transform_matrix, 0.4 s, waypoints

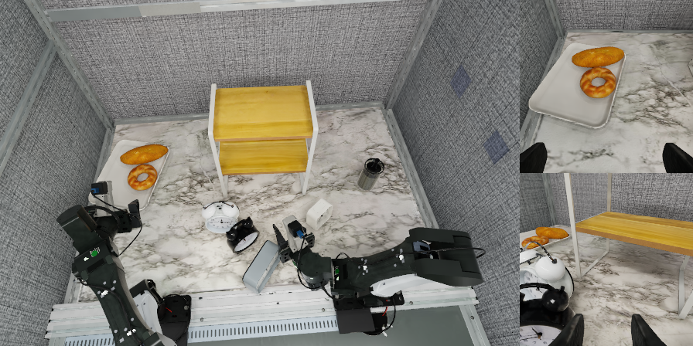R 175 -71 161, 90 41 -11, 42 -91 3, 38. L 247 376 210, 87 2 -50, 2 -100 0, 92. Camera -182 -6 997, 54 -2 -84, -6 -100 -2
right matrix: 0.093 0.415 0.905 0.175 0.071 -0.909 0.410 -0.071 0.993 0.027 -0.114 0.161; gripper: 0.038
left matrix: 0.495 0.024 0.868 0.247 0.012 -1.000 0.021 0.376 0.869 0.000 -0.495 0.210; gripper: 0.092

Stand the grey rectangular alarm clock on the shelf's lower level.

right matrix: 0.101 0.605 0.790 0.072 0.027 -0.795 0.606 -0.046 0.995 -0.040 -0.097 0.150; gripper: 0.037
left matrix: 0.481 -0.005 0.877 0.248 -0.005 -1.000 -0.002 0.371 0.877 -0.004 -0.481 0.220
